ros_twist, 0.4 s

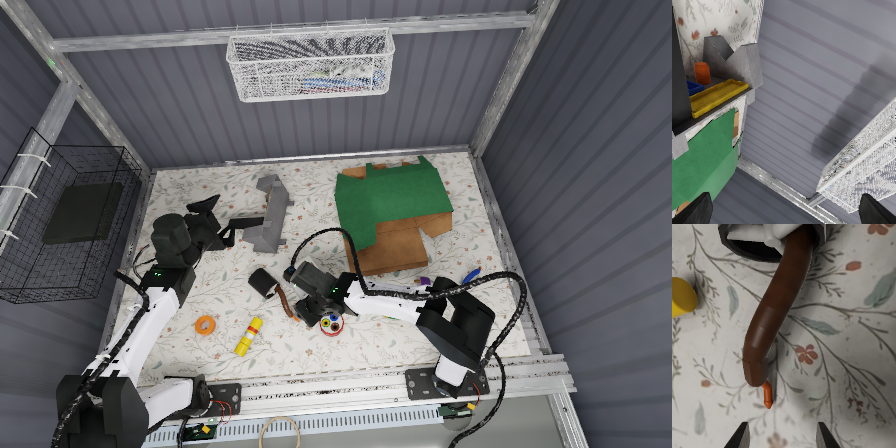R 194 41 45, 10 46 -88, 69 -67 -27, 37. L 401 217 230, 87 -35 -34, 43 26 86, 83. Camera -87 -37 962, 51 -2 -86, -7 -100 -1

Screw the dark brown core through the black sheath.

right_twist: {linear: {x: 0.003, y: 0.025, z: 0.028}, angular: {x: 0.12, y: -0.01, z: 0.05}}
right_gripper: {position: 0.036}
left_twist: {linear: {x: 0.002, y: 0.000, z: 0.005}, angular: {x: 0.00, y: -0.01, z: 0.00}}
left_gripper: {position: 0.082}
